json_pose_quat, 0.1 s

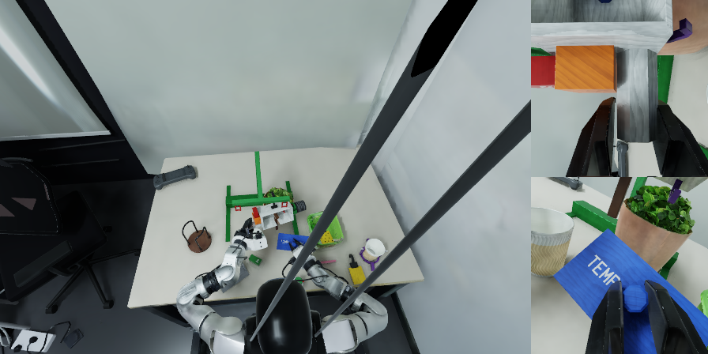R 327 -81 107, 89 43 -18, 46 -82 33, 16. L 381 78 190, 90 -32 -29, -33 -10 -94, 24. Camera -59 41 1023, 62 -3 -78, -6 -100 -1
{"right": {"position": [0.327, -0.081, 0.107], "rotation": [0.033, -0.707, -0.297, -0.641], "gripper": 0.016}, "left": {"position": [0.381, 0.078, 0.190], "rotation": [0.292, -0.528, 0.604, -0.521], "gripper": 0.024}}

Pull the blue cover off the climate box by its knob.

{"right": {"position": [0.328, -0.071, 0.081], "rotation": [0.043, -0.776, -0.258, -0.574], "gripper": 0.000}, "left": {"gripper": 0.000}}
